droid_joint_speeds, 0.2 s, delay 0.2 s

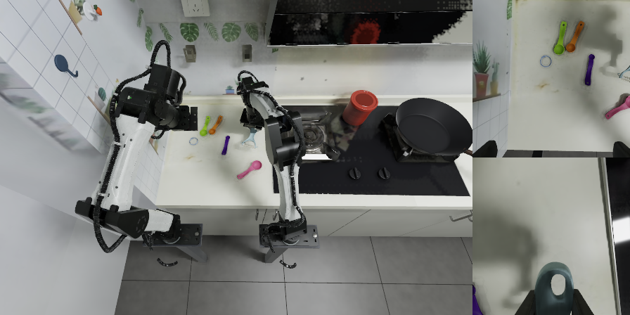R joints 17 125 104 -64 5 32, 430 -94 59, 12 -6 -99, -26 -96 3, 29. L joints -16 77 99 -84 -7 -15, 275 152 303, 48 -1 -88, 1 -100 2, 94. Camera -168 -45 887, 48 3 -88, 2 -100 -2

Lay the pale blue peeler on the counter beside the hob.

[0.02, 0.06, -0.06, 0.09, 0.02, 0.06, 0.75, 0.00, 0.00, 0.00, 0.00, 0.00, 0.00, 0.00]
